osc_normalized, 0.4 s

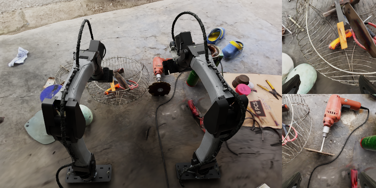R 429 -155 238, 48 11 -87, 22 -98 0, 92. L 397 209 199, 35 5 -94, 1 -100 -5, 92. Camera -147 36 861, 57 -3 -82, -3 -100 2

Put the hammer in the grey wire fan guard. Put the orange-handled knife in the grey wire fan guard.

[0.000, 0.000, 0.000, 0.000, 0.000, 0.000, -1.00, -0.116, 0.107, 0.049, -0.003, -0.040, 0.018, -1.00]
